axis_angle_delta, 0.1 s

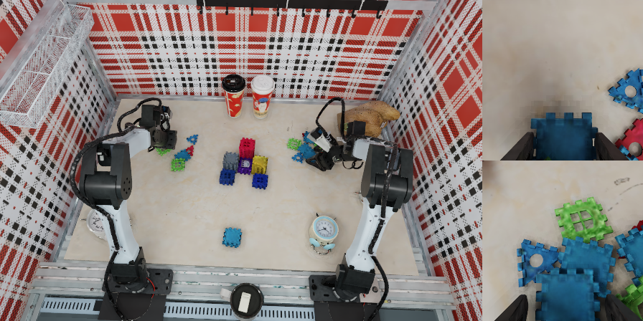R 464 -253 19, 37 63 -68, 85 -53 -2, 64. L 498 290 45, 57 -8 -82, -11 -99 1, 49. Camera -169 -8 942, 54 2 -84, 4 -100 0

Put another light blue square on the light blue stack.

right position: 0.2 -0.1 -0.2; rotation: -0.86 -0.29 -0.43 1.2; gripper: 6.5
left position: 2.6 2.1 -1.8; rotation: 0.01 0.41 -0.91 2.2; gripper: 3.7
